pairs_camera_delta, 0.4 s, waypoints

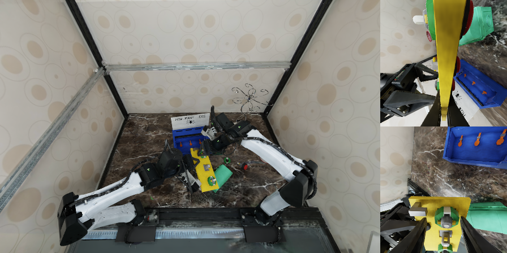R 67 133 723, -58 54 62, 77 11 63, 59. L 31 167 699, 73 -4 68, -56 53 64, 8. Camera 883, -1 -65 -76

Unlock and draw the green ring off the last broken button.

R: position x=+2 y=+0 z=+5 rotation rx=+0.1 ry=+1.7 rz=+0.8 grip=+1 | L: position x=+0 y=+0 z=-1 rotation rx=-0.1 ry=+0.1 rz=+0.2 grip=-8
